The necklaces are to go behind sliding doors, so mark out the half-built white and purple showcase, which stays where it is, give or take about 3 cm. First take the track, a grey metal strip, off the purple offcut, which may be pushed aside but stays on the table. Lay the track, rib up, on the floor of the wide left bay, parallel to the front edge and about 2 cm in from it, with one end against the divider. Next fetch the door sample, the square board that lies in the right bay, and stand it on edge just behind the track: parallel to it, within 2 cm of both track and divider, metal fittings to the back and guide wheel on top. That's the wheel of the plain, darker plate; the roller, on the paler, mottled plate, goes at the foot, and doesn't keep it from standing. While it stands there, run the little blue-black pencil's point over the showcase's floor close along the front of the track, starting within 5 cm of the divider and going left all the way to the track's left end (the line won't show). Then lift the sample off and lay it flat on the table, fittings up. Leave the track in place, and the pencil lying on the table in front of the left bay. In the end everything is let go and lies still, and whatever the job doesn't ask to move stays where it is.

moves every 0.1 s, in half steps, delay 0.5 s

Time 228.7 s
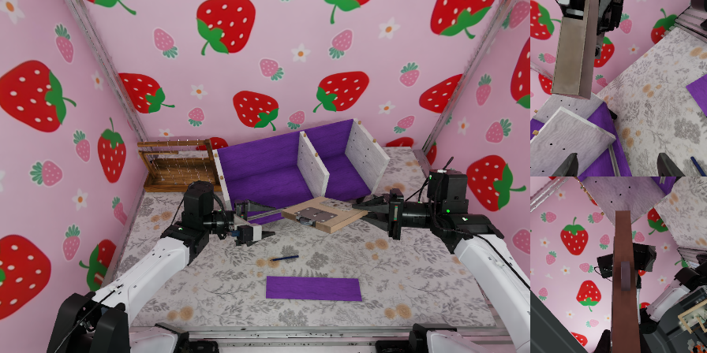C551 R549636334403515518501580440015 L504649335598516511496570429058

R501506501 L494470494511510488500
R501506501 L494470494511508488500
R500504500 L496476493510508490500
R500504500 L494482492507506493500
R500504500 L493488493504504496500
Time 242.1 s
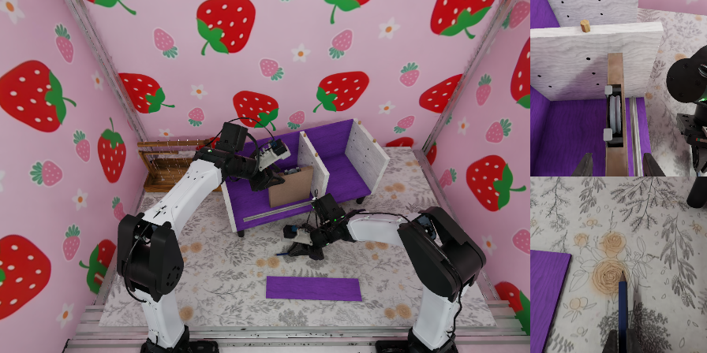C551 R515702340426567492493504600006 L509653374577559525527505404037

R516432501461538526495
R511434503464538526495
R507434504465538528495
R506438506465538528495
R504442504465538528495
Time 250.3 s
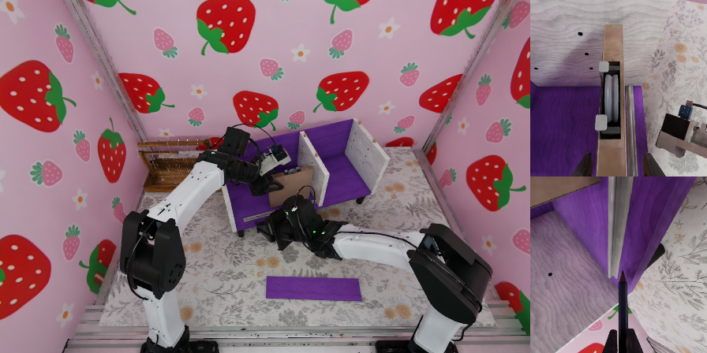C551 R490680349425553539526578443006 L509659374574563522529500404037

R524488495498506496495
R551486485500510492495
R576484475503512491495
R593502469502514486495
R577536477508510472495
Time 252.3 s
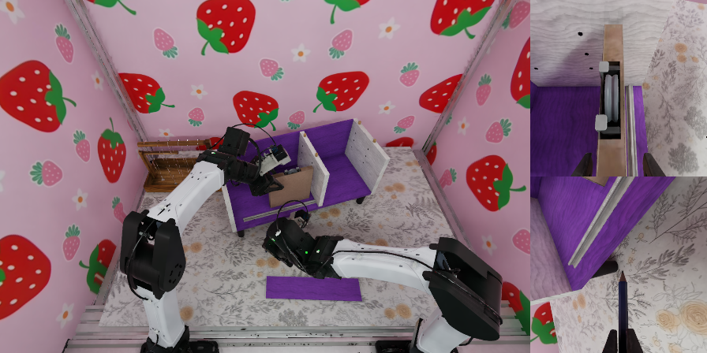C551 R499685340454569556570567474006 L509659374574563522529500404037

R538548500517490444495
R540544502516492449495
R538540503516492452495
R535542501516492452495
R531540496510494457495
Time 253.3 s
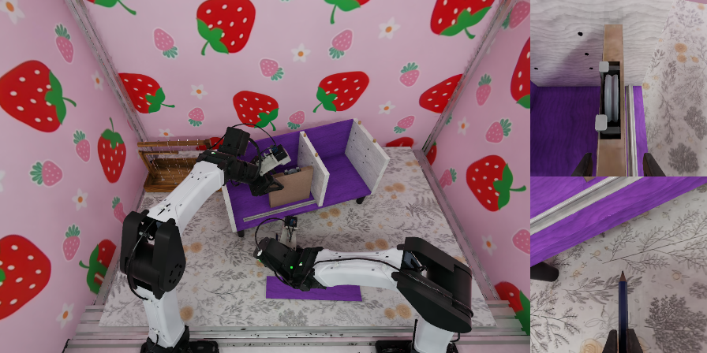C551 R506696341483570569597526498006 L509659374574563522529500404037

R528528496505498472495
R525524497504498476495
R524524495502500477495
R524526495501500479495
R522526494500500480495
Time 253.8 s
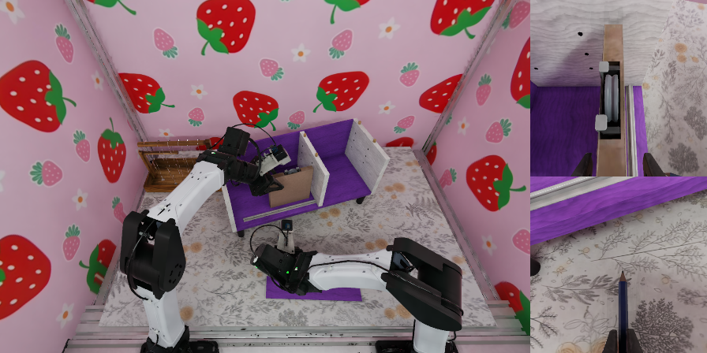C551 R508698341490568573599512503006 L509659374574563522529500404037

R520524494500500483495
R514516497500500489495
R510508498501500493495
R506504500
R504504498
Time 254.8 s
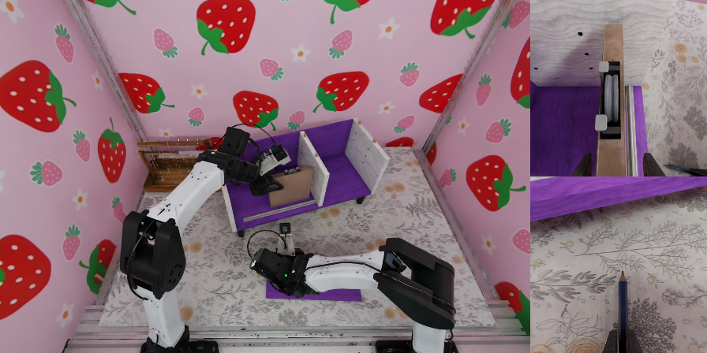C551 R511701341497567574600500504006 L509659374574563522529500404037

R501504499
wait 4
R500520500
R501538501
R500542503
R496532504
R487508507503500508495
R489500506502500507495
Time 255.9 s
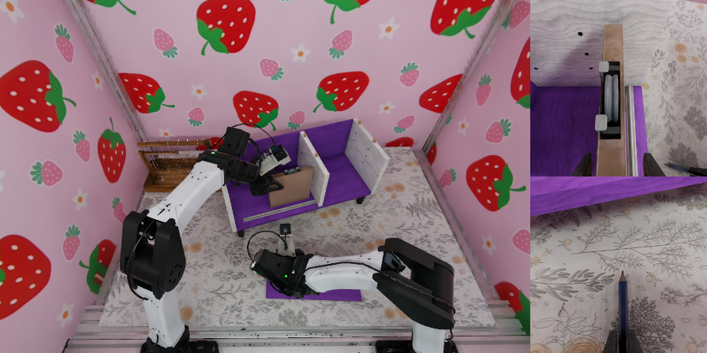C551 R511701341497567574600499504006 L509659374574563522529500404037

R493500504500500506516 L499500504501500501482
R494500503499500504516 L497500506500500503482
R494490500499500504523 L496500507500500503471
R496482496499500504512 L496500510500500503480
R505454486499500504507 L497500509500500503486
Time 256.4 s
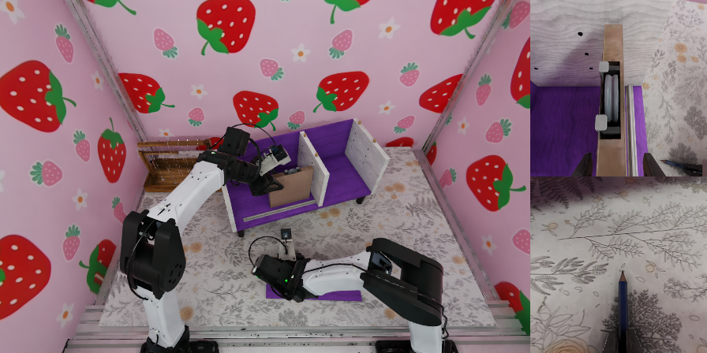C551 R512708340498567574600498504006 L509659374574563522529500404037

R514428477 L502500507500500503486
R516422477497500506500 L502500507500500503486
R541428483494506506500 L504488510504502498490
R568450487490510504500 L507476513508502497490
R587464487486512503500 L510464512513504493490
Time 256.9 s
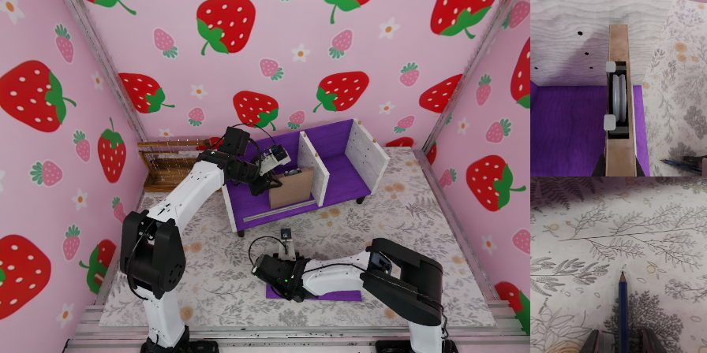C551 R512708340499567574600498504031 L509659374574564522529500404015

R566474491487510505500 L510466512513504493490
R565472496489510506500 L506446514513504493490
R569476491486508506500 L502426513513504493490
R589476488483510506500 L499408513514504491490
R563476491487508507500 L499420513514502491490
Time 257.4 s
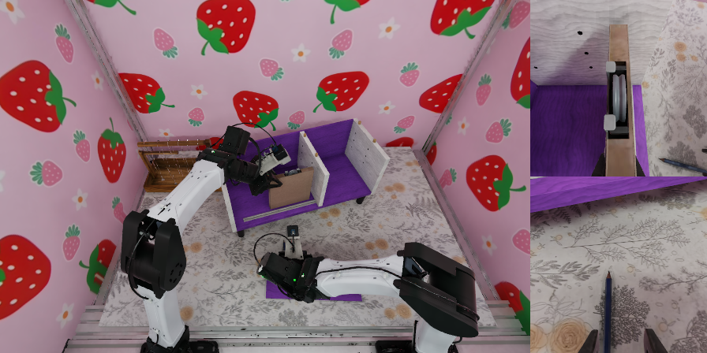C551 R518697336498568573600499503032 L508659374574564522529500404015

R561476491487506507500 L507436484513504493490
R566480488485506505500 L516448454510504493490
R587480487483508503500 L521442432510506493490
R563478489487504505500 L518434443512504490490
R563482486486502503500 L533426443522504488490
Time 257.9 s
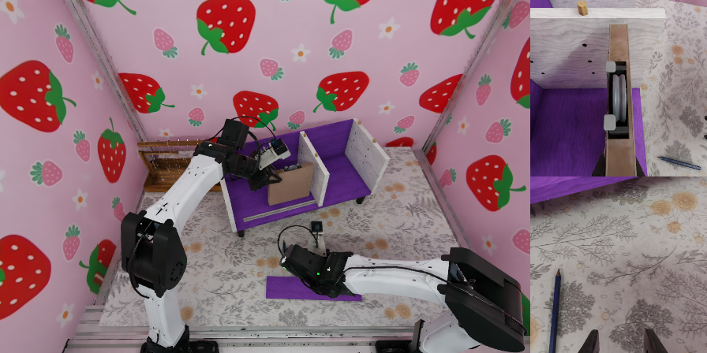C551 R534692335503573568600500496032 L508651374573564523529501404015

R569484486484502502500 L540432444528500488490
R586482485484506502500 L549444437531498491490
R560482486487502502500 L543442461529498489490
R559484482487500502505 L551436485538496489490
R567488481484500502505 L559436501546492489490
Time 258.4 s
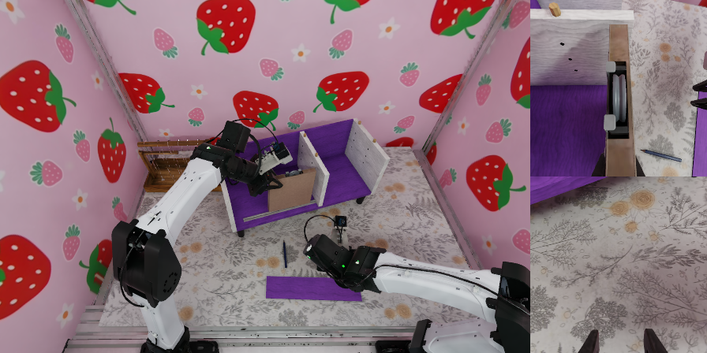C551 R546689335504577564599503490032 L509650366573566520527498404015

R586482482483504503500 L568440501552490492490
R560484483486500503500 L555438503546492489490
R555486480486498503500 L558430508548492487490
R560488477484498502500 L560426515552488486490
R579480481485502505500 L567426517558486486490
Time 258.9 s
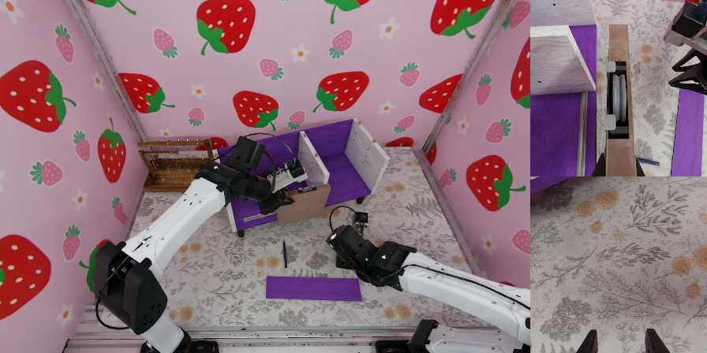C551 R561686334508581558599502484036 L517650352570567523526507404015

R553482482487498505500 L554424516549490483490
R550482482487496505500 L557424516548490482490
R552478483487494505500 L560426521552488480490
R572466488489500506500 L570432522556486482490
R545464493496496507500 L559436523548488482490
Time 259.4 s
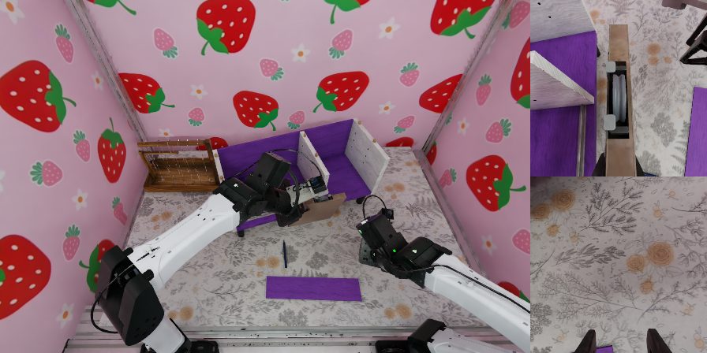C551 R575683332511585552597502477036 L527653347566568532524522405015

R539464493496492507500 L563442524548488482490
R548468490493492507500 L566454529549486483490
R569462491493498507500 L573466531552484486490
R544466495496494507500 L559460528545486485490
R538470495494490506500 L560462527546488483490
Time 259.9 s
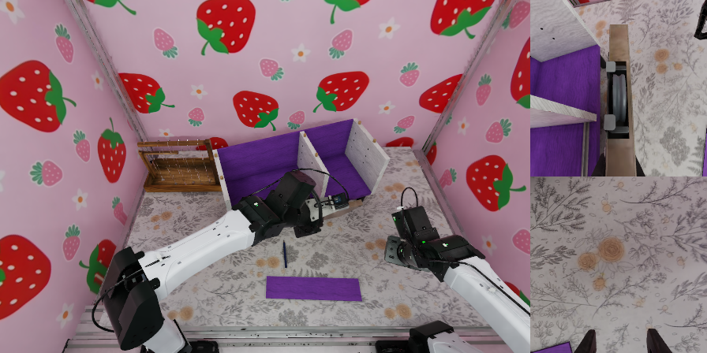C551 R591682330515589542595499470036 L536653343563564544523539411015

R545470493493490507500 L563458530549486483490
R566464494493498507500 L573464531553486482490
R544468497497494506500 L560458530545486479490
R510476501502488507500 L559464525545488479490
R490482502504486507500 L559468531548486479490
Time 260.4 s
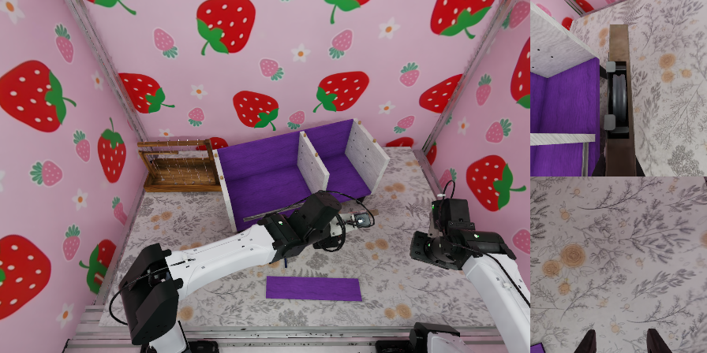C551 R604678328515592536594498465036 L546659341560560553520553418015

R487480505506490506500 L569476532553484479490
R492480506507494504500 L556466528545486479490
R493480507507496504500 L554468524545486479490
R494482506507498504500 L556462525546484478490
R497488503 L564468528550482476490
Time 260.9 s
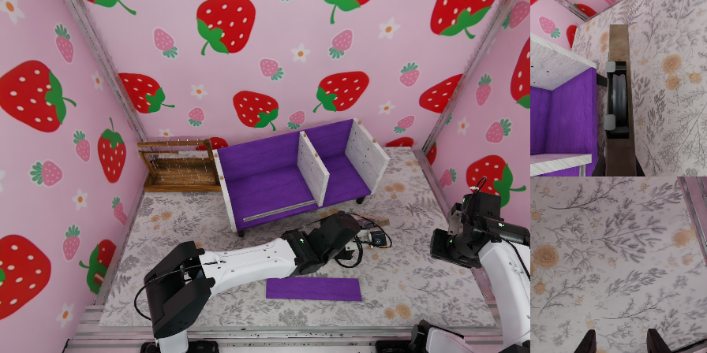C551 R614676326514595529593497464036 L556667340557554562516567427015

R499492501 L553456526543484475490
R500494500 L550454523542486473490
L550444526546486469490
L553438528544484465490
L543454522542486468490
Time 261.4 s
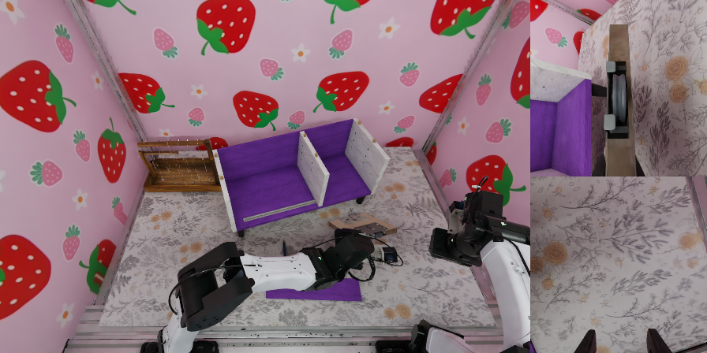C551 R613675327511594531595500467036 L565680341554546570511579440015

L530466515536486471490
L516486512528488477490
L509506511519490483490
L505510513510494501514
L502516516502498518506
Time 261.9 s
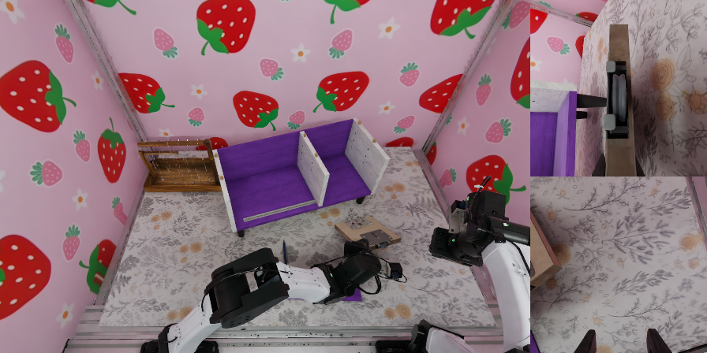C551 R613674327510594532595501467036 L573692341553535577506589455015

L503514514498502528525
L509506511496504530517
L510498512495506531532
L509494514495506531521
L507490515495506531531
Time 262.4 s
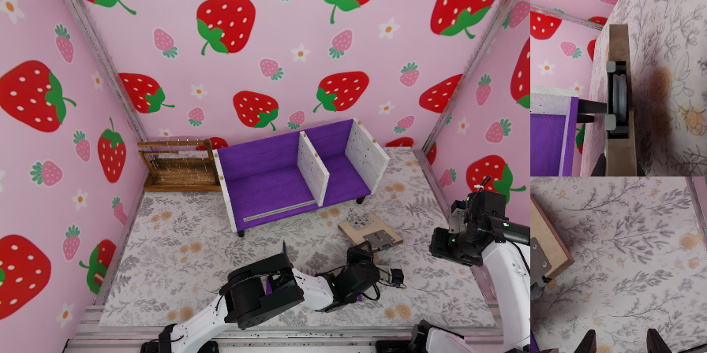C551 R613674327510594532594501467036 L575696342552528580507592463020

L507490513495506531521
L504494510487504529513
L499506507478502529500
L493514507472500526500
L490524504468498525500
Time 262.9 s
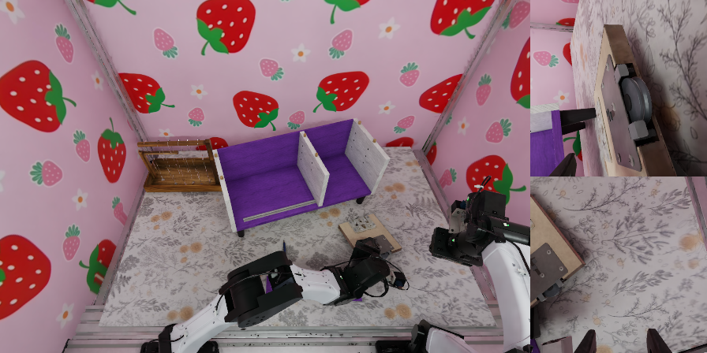C551 R613674327510594532594501467036 L577700342549545575482589458071

L483534498464496526500
L479536491462496528500
L471534478462494528500
L465530467461496526500
L470526474472494520500
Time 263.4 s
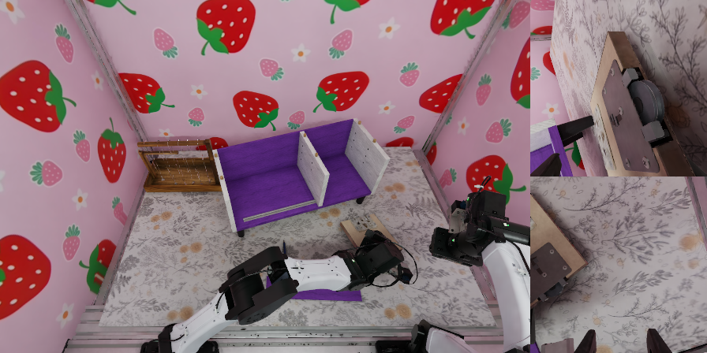C551 R613674327510594532594501467036 L579697343544559567468581450083

L477524484483494515500
L475520477493494507500
L475514465497496503500
L471494458
L500500500500500500500
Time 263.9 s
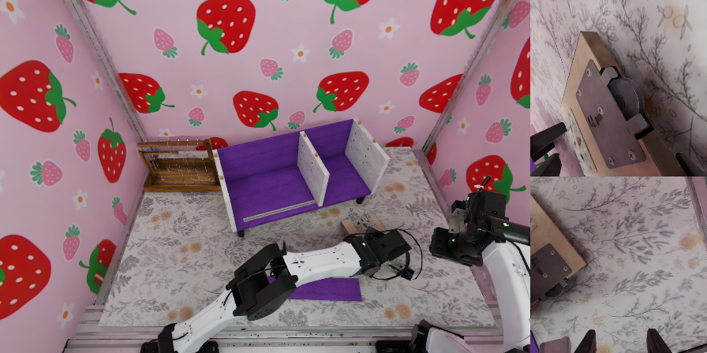C551 R613674327510594532594501467036 L577699340535578552457562435083

L500500500
L513498510
L503512503
L496520502
L496522502
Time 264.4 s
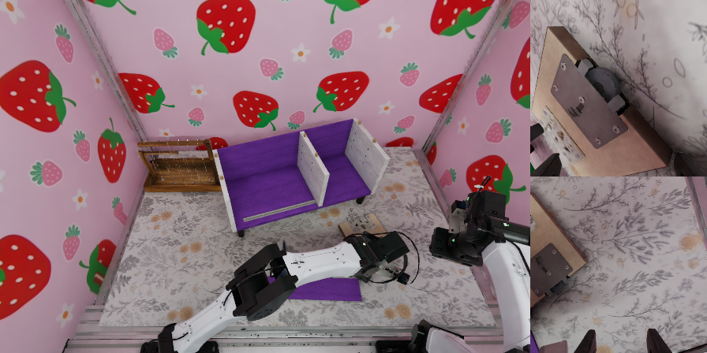C551 R613674327510594532594501467036 L573702336530583547454555430083

L491506492
L485490481
L475468479
L467446477
L461418477
L460396481
L470416488
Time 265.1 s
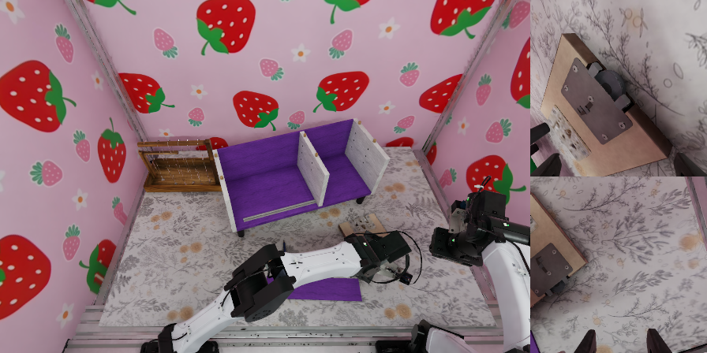C551 R613674327510594532594501467036 L574700336532583547455556431083

L479450493
L483486495
L486500495
L487498496
L490496496
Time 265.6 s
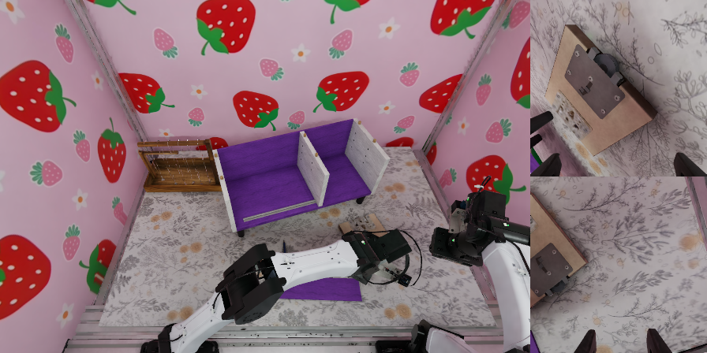C551 R613674327510594532594501467036 L569689332531583546454556431083

L491494497
L494488500
L499486501
L500484503
L501490501
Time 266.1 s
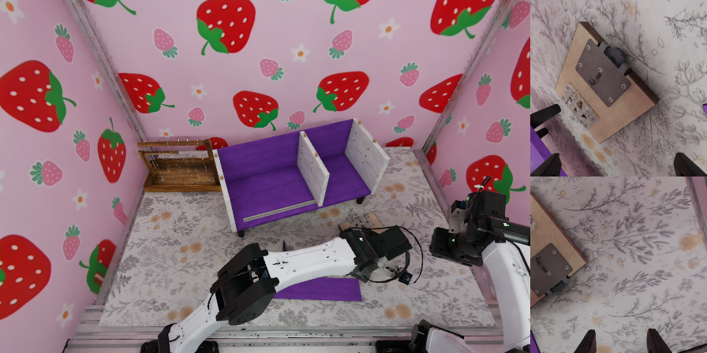C551 R613674327510594532594501467036 L568688332530584546454555430083

L501496501
hold
hold
hold
hold
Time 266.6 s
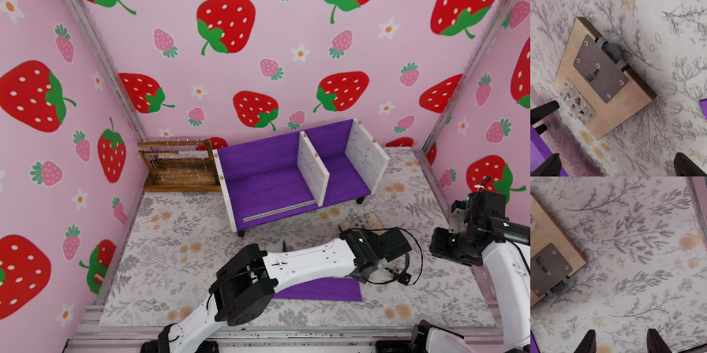C551 R613674327510594532594501467036 L567687331530583547455556430083

hold
hold
hold
hold
hold
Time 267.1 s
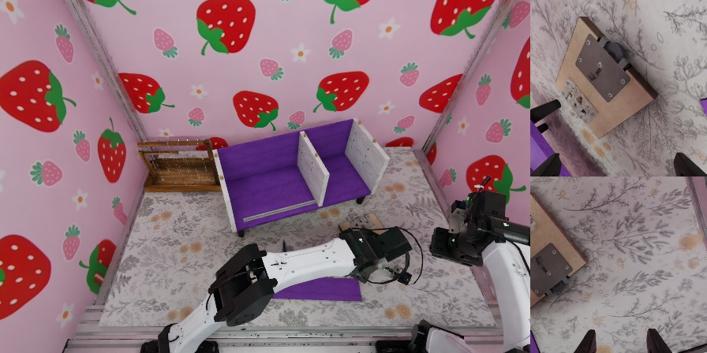C551 R613674327510594532594501467036 L567687331530583547455556430083

hold
hold
hold
hold
hold
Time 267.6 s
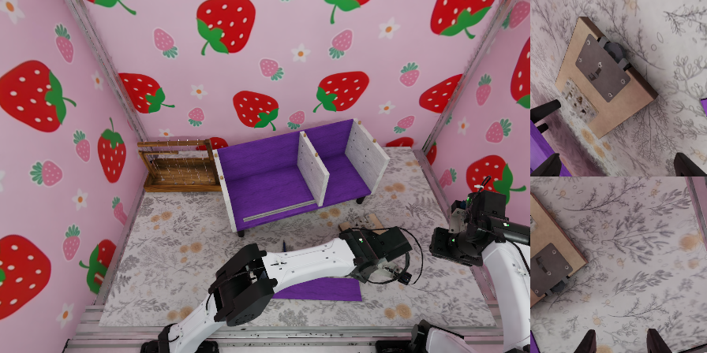C551 R613674327510594532594501467036 L567687331530583547455556430083

done
